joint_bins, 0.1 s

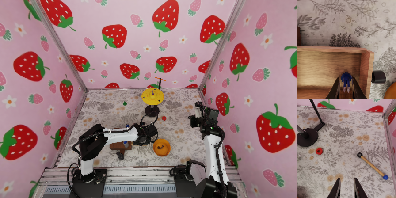R joints -17 55 46 -35 -17 -16, 290 -347 208, 75 7 -66, 10 -100 0, 23. L joints -63 113 74 -44 -14 -62, 208 -14 35, 27 -1 -96, 1 -100 1, 20. Camera -126 -56 898, 64 0 -77, -1 -100 -1

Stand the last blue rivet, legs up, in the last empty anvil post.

128 128 128 128 128 128 64 128 128 128 128 128 128 42
